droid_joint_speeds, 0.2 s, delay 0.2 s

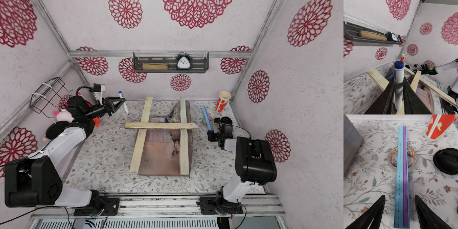R joints -12 101 39 13 -12 -9, 409 -348 36, 72 7 -69, 8 -100 -2, 61. L joints 4 88 61 31 60 -21, 417 183 344, 54 -84 2, -80 -51 31, 14. Camera -59 -61 796, 64 -1 -77, -1 -100 0

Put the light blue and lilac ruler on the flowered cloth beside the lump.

[0.02, 0.20, 0.11, 0.09, 0.02, 0.02, 0.34, 0.00, 0.00, 0.00, 0.00, 0.00, 0.00, 1.00]
